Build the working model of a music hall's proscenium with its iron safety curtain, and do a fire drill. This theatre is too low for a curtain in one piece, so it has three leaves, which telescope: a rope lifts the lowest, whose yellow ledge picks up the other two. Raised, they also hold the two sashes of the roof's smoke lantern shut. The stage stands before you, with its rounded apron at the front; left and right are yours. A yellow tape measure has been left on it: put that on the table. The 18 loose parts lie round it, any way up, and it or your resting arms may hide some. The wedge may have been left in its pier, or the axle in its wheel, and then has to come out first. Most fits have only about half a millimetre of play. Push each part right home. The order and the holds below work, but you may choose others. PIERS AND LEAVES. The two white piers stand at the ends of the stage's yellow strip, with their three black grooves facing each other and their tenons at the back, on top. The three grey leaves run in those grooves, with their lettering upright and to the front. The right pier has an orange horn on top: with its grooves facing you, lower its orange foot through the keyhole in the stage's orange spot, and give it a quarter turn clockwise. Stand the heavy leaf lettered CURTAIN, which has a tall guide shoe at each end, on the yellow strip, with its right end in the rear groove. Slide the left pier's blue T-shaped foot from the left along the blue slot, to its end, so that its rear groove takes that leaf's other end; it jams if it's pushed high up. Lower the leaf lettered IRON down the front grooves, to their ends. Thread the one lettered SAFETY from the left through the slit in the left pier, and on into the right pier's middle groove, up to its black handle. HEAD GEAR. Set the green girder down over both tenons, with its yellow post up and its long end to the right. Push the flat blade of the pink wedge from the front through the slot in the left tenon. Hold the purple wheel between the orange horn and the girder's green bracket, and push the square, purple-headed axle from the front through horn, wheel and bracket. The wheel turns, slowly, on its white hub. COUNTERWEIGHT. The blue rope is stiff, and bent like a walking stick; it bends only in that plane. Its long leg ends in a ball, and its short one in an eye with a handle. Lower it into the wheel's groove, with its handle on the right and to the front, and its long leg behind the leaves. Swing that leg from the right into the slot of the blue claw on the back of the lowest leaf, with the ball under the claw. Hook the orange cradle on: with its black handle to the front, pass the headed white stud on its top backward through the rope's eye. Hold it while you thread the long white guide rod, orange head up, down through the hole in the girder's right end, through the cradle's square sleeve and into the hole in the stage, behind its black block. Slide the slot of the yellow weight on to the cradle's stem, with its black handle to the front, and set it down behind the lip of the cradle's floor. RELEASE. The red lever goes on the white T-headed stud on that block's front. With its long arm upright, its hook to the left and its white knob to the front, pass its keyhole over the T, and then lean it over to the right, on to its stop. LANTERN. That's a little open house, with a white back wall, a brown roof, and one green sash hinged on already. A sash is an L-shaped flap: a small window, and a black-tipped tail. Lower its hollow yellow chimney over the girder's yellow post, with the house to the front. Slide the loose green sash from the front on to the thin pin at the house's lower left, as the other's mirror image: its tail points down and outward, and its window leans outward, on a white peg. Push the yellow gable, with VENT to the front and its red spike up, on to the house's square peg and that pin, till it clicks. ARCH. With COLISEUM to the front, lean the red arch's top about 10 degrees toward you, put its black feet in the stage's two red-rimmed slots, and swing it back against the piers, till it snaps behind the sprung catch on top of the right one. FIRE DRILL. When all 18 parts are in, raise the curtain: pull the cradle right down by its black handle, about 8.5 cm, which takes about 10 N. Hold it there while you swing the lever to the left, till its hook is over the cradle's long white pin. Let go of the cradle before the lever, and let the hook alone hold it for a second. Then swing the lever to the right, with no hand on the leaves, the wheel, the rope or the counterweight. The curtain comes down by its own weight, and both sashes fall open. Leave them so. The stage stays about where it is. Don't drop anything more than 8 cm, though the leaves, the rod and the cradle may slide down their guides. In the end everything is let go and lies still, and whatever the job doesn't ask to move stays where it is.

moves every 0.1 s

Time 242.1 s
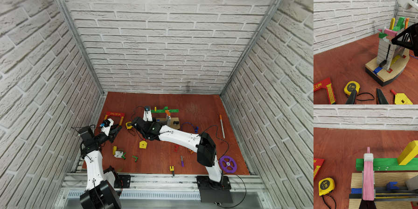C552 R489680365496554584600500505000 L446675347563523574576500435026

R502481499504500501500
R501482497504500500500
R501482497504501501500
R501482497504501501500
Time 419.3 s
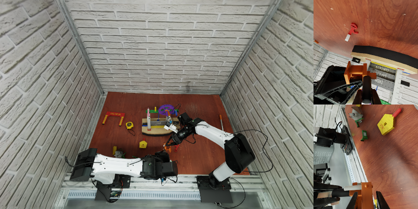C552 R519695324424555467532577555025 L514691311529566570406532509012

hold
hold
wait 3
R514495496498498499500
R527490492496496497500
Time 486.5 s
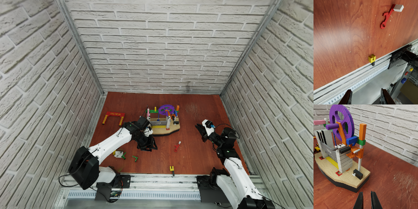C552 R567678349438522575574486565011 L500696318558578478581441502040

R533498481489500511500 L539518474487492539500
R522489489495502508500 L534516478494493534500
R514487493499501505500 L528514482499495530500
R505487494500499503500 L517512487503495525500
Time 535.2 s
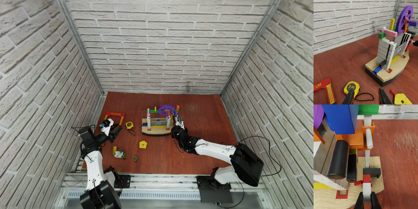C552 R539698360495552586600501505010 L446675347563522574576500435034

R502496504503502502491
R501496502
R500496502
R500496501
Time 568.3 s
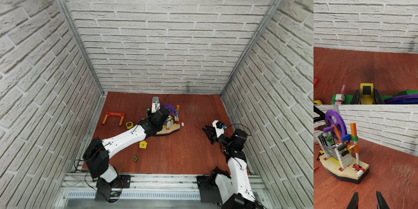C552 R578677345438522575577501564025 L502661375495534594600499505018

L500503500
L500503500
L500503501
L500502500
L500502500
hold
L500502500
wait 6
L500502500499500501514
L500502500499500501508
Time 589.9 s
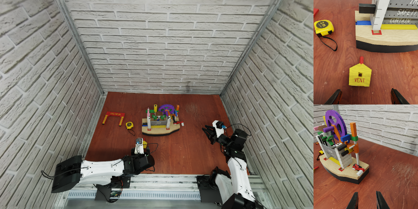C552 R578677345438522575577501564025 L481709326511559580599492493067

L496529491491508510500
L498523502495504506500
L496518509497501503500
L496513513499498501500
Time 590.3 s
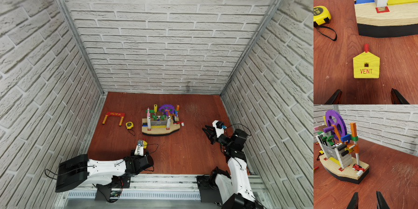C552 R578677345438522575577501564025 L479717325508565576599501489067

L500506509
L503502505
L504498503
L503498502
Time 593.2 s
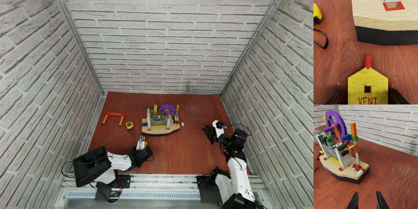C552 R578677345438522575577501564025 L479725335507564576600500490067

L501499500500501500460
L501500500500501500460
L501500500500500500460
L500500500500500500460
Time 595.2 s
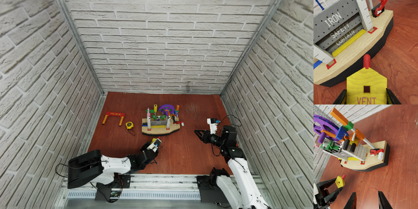C552 R565681341438544565574561530030 L501708332538547580577532444051

R483506490460521515500 L557465498523526511490
R483505491460523512500 L546472498517519507490
R483506491460524510500 L538479498512514503490
R482505491461527507500 L528483498507509500490
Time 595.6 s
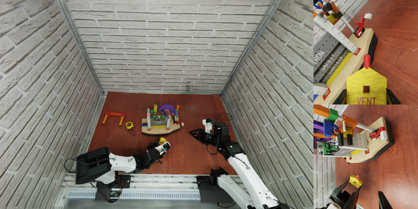C552 R557681337439558554566575494030 L513704331549540577558551437051

R483504491463529504500 L523485499505506498490
R480504492467530501500 L518486499504504497490
R480502494470531499500 L515487499503503496490
R478503496476529497500 L513488499502503495490
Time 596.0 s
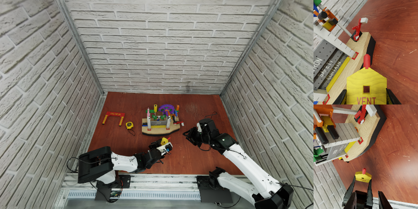C552 R546682334447574542558568455030 L516703331551539577554555436051

R477503498481526496500 L512488499502502495490
R474503501488520497500 L512488499501502494490
R471503503493515498500 L511488500501502494490
R476509506498507498500 L510489500501501495490
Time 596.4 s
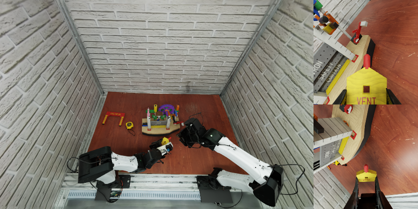C552 R535685332456583535552555435030 L518702331553538576554554436051

R480513508501500498500 L507492500501501496490
R488515510502499498500 L504496500
R492517507501499498500 L500500500
R496515504501499497500
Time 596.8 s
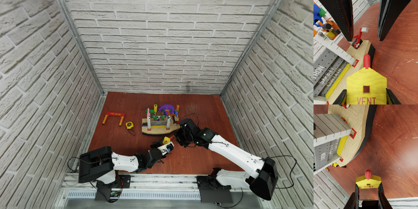C552 R531688334456583535552555434030 L519700331554535576555553436051

R498509502
R499504502 L499502500
R499503501 L499502500
R500504500 L498502500
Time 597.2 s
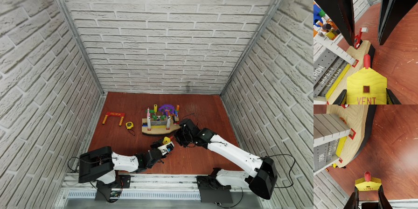C552 R531690334456583535552555434030 L519700331555535576555553436051

R500504500 L499502500
R500504500 L499502499
R501504501 L499502499
R501503500 L499502500
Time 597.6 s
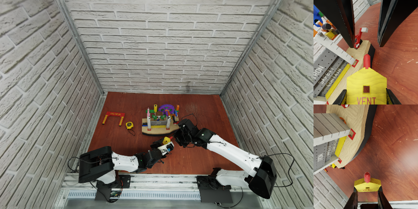C552 R531690334458584535553554435030 L519700331555535576555553436051

hold
hold
hold
hold
R497506503
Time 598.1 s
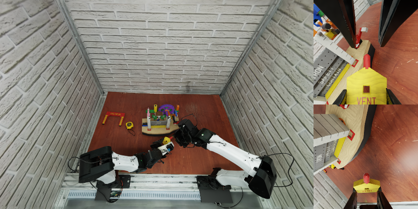C552 R531691334458584535554554435030 L519700331554535576555553436051

R494511506501501500500
R493513507
R493512507
R494508507
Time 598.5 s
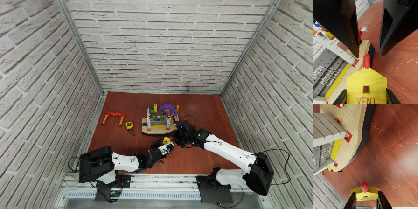C552 R529695336459584535554553435030 L519700331554535576555553436051

R495505506
R495505506
R495505505
R495505505
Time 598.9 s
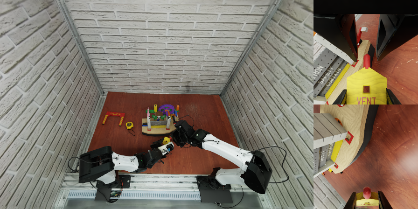C552 R528697337459584536554554436030 L519700331554535576555553436051

R496505504
R497505503
R498503502
R499502501
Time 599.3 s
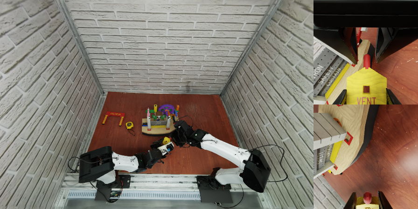C552 R527699338459584536554554436030 L519700331554536576555553436051

hold
hold
hold
hold
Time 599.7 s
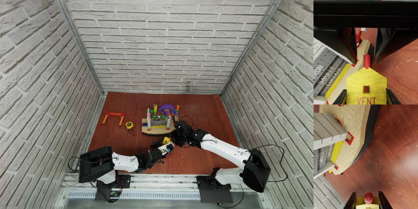C552 R527699338458583537554555436030 L519700331554536576555553436051

R500501500499501500470
R500501500500501500470
R500500500500501500489
R500500501500501500491
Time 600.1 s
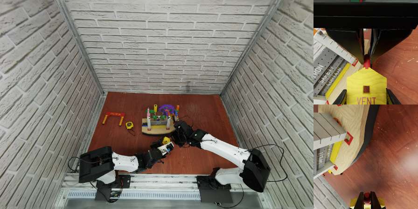C552 R527699338459584536554555436010 L519700331554535576555553436051

R500500501500501500491
R500499501500500500491
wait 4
L500499500500500500514
L500499500500500500510
L500499500500500500509
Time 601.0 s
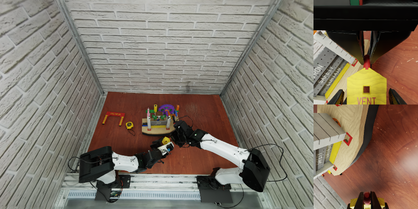C552 R527699338459584536554554435010 L519701331554536576555553436062

hold
R500498501
R500498500
R499498500
R499498500
R500498501
R500498500
R499498500
R499498500
R499498500
R500498500
R499498500
R500498500
R499498500
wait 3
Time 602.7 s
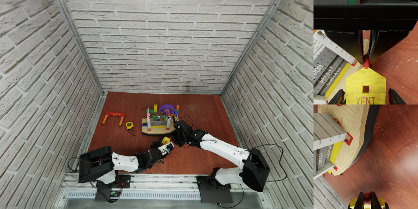C552 R527699338459584536554554435010 L519701331554536576555553436061

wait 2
L490502493499499504500
L480506485498498507500
L479506474498505509500
L479511468497512511500
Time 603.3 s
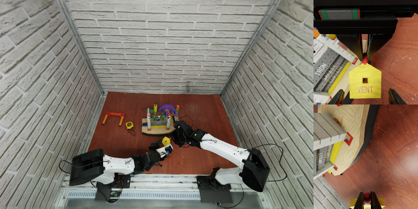C552 R527699338459584536554554435010 L516698326557537574552554433061

R505497502504495496491 L474517468494522510500
R509495503507490492491 L471519468492532508500
R510491505510487490491 L459514478487530498500
R510490506511486489491 L453507487483526490500
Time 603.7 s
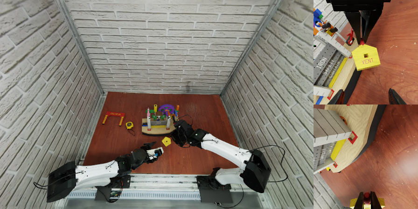C552 R528697338459583537562555444010 L504696322570538560541548422061

R511490507511486489491 L451499497483516486500
R512491507511487488491 L454495501483511485500
R512490507511486487491 L456493504484507487500
R512490506512486487491 L455490508483503487500
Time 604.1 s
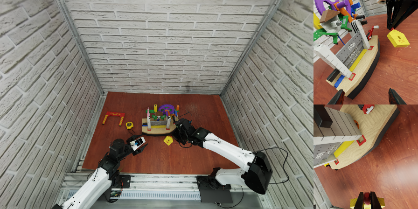C552 R529694339461583540572554456010 L485690331573530561551534421061

R512489506513484485491 L455478510486501485500
R512489505514482483491 L455465513490500483500
R512487507517480478491 L455467514491499482500
R513485509519478475491 L454471514491498482500
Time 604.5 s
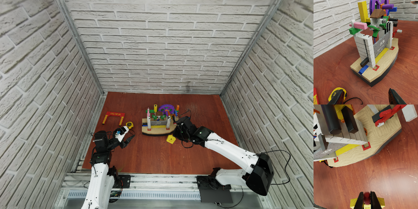C552 R532689341466582545586547479010 L462680341566527570569515429061

R511479512522478471491 L458479512493497484500
R508473514525478468491 L461483513495495487500
R499464519530483468491 L473489508497497491500
R493460523534489468491 L482492505498499493500
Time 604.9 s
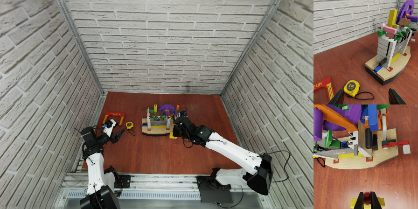C552 R532678345475576560596525508010 L447676347561525575577502436061

R482459524537498473491 L493495501500501496500
R473457525540506478491 L499496499500503497500
R464462521539512489491 L502497498501503498500
R459465518538517498491 L502497499501503498500
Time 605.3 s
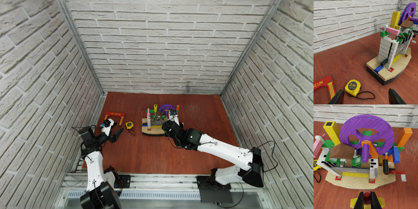C552 R521667349486555583599502515010 L446676347562524575577500437061

R462477514530516504491 L501497499500503498500
R464485512523514507491 L501498499500503498500
R475494515514510505491 L501498499
R481501517508506503491
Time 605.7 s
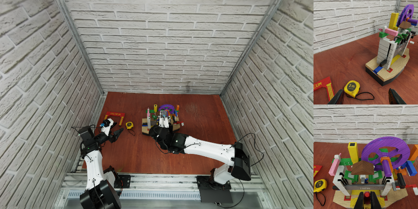C552 R509664352493537593600502507010 L446675347563523574576499435061

R490504519504504501491
R495506520502503499491
R499505517502503499491
R498505511
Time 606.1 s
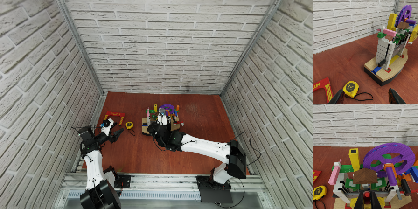C552 R509664356494535594600503505010 L446675347564523573575499434061

R496507506
R496508504
R496508504
R497509504
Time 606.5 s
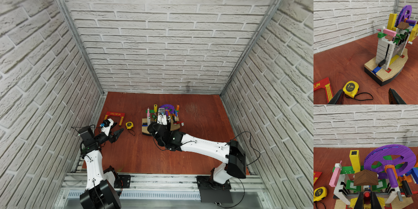C552 R508664357494534594600503505010 L446675347564523573575499434061

R497508503
R499505502
R501502502
R502500501
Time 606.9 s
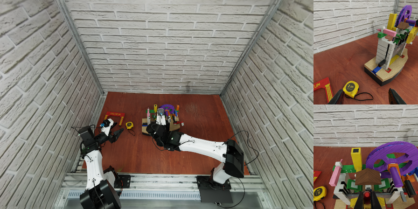C552 R507666357494534594600503505010 L446675347564523573575499434061

R502500501
R502501500
hold
hold
hold
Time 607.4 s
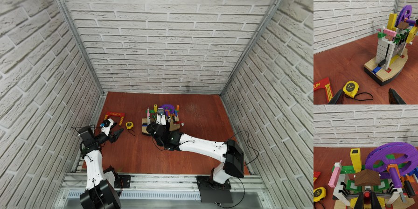C552 R507665358495534594600502504010 L446675347564523573575499434061

R501501503
R501501506
R501501506
R499502504
R497502502
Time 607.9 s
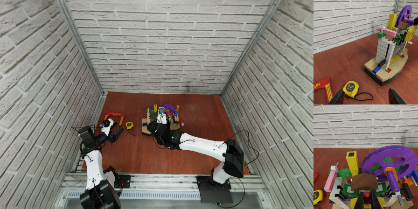C552 R508665359497534594600502503010 L446675347564523573575499434061

R496502501
R496502502
R497502502
R497502503
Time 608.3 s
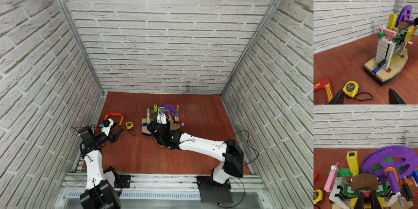C552 R508665359497533594600501503010 L446675347564523573575499434061

R497501504
R496501505
R496501506
R496501506
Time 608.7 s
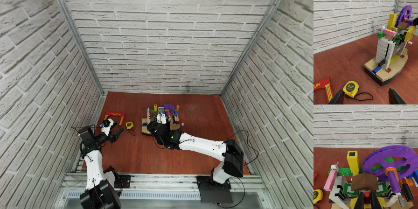C552 R508666360496534594600501503010 L446675347564523573575499434061

R497501505
R497500505
R497500505
R497500505
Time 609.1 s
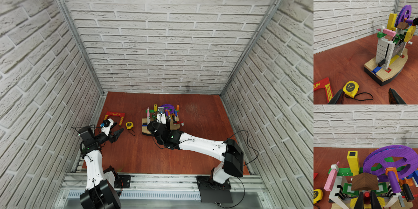C552 R508666360496534594600500504010 L446675347564523573575499434061

R497500504
R498500504
R498500504
R498500504
R498500504
R498500504
R498500504
R498500504
R498500504
R498500504
R497500501499499502491
R496500498498499503491
R496501495498499503491
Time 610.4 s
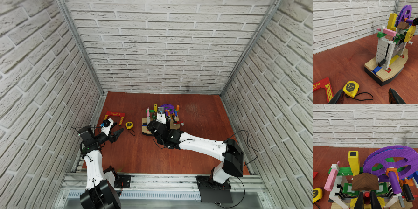C552 R508666360496535594600500505010 L446675347564523573576499434061

R496501494497499503491
R496500494498499503491
R497500495
R498500495
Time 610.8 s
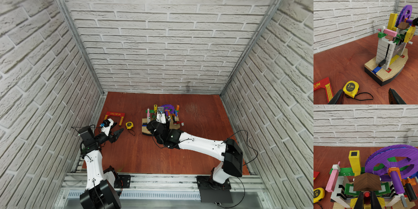C552 R507666360495536593600502505010 L446675347564523573576499434061

R499500494
R498499494
R499499494
R500499496
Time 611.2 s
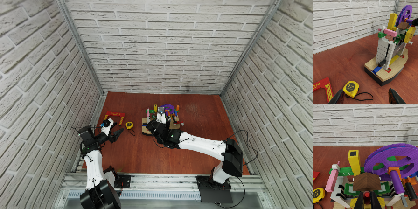C552 R507666360495536593600503504010 L446675347564523573576499434061

R500499496
R500498497
R500498497
R500497498
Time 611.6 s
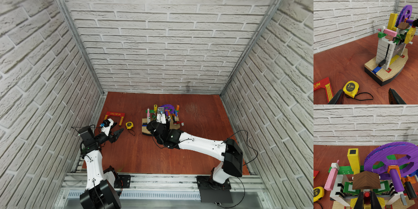C552 R508667359495537593600502504010 L446675347564523573576499434061

R499497498
R500496499
R500496499
R501496500
R501496500
R500496499
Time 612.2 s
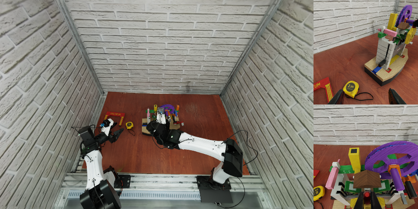C552 R507667359495537593600502505010 L446675347564523573576499434061

R500496498
R499497499
R500498499
hold
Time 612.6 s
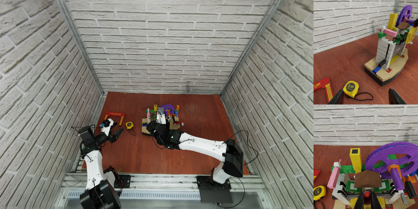C552 R507666359494537593600502506010 L446675347564523573576499434061

hold
R501498502
R502498504
R502499505
R502499505
R502499506
R501499505
R500499506
R500499506
R500499508
R501500509
R501501509
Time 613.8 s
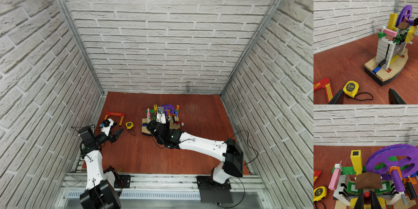C552 R507665359494537593600503506010 L446675347564523573576499434061

R501502507
R500502506
R500502506
R500502506
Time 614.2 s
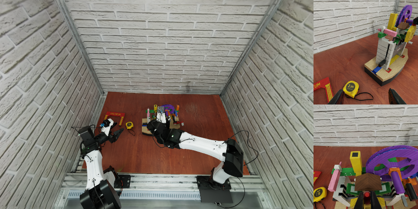C552 R507665360494536593600503506010 L446675347564523573576499434061

R500502505
R500502504
R500502504
R500502503
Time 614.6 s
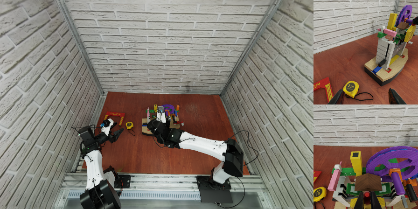C552 R507665360493537593600503506010 L446675347564523573576499434061

R500502503
R500502503
R500502502
R500502502
R500502502
R500502502
R500502502
R500502502
R500502502
R500502502
R500502502
R501502499501501500491
R501503496
R502503493
R502503492
R502503492
R502504493
R502504493
R502504493
R502503493
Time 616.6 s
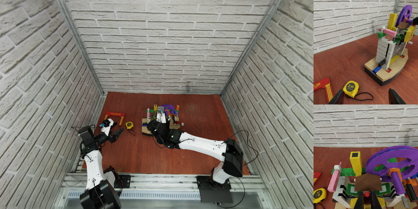C552 R507666360494535593600503505010 L446675347564523573576499434061

R502503495
R502501496
R501500496
R501499497
